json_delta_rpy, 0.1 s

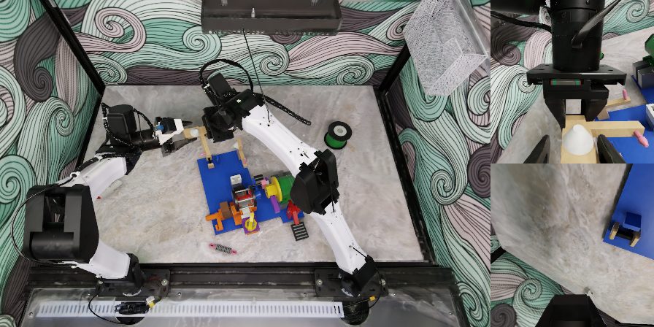R 419 109 158, 26 48 -84, -84 -31 -44, 24. L 383 152 209, 39 -89 -22, -87 -28 -41, 45. Camera -90 0 890, 48 -1 -88, 0 -100 1

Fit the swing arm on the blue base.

{"right": {"position": {"x": 0.4, "y": 0.3, "z": 0.3}, "rotation": {"roll": 0.1, "pitch": -0.1, "yaw": 0.0}, "grip": 0.00}, "left": {"position": {"x": -0.5, "y": 1.0, "z": 1.8}, "rotation": {"roll": -1.4, "pitch": -1.0, "yaw": -0.5}, "grip": 0.49}}
